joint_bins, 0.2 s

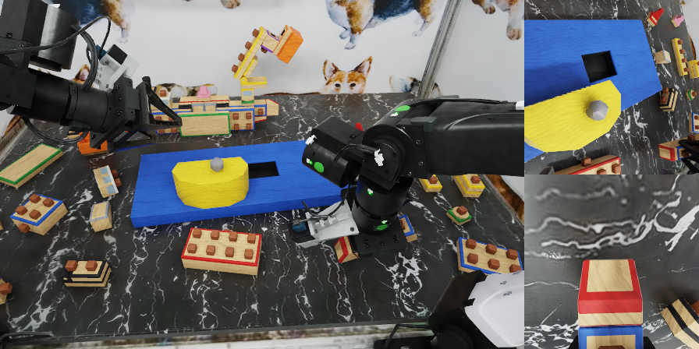R joints 42 65 41 -62 14 -49, 160 -217 70, 22 -14 -96, 97 7 22, 32. L joints -23 70 56 -28 26 -31, 288 97 208, 44 -68 -59, -24 -72 65, 60. Camera -158 -35 505, 74 -4 -67, -6 -100 0

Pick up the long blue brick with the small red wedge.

153 124 127 126 156 149 0 118 131 115 159 140 97 165
